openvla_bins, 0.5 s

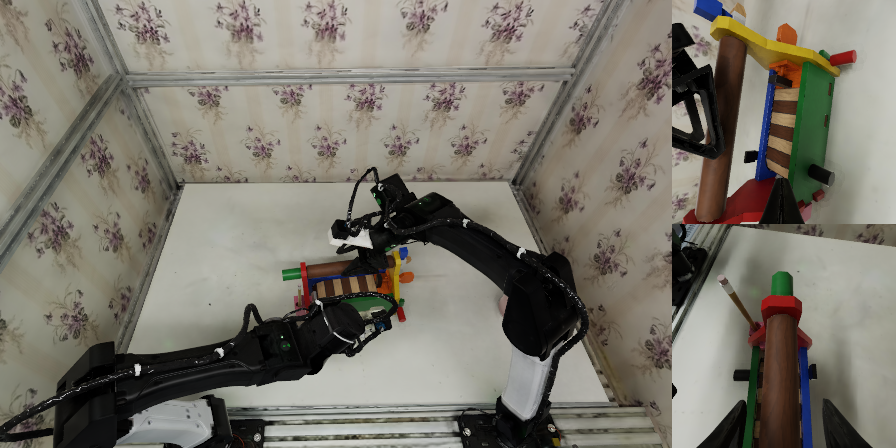R 19 84 821, -74 49 45, -16 -79 60, 54. L 17 181 769, 34 -19 92, 25 96 11, 0. Camera 875, 0 -64 -77

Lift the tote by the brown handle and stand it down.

128 128 128 127 128 129 149 128 128 128 128 128 128 0
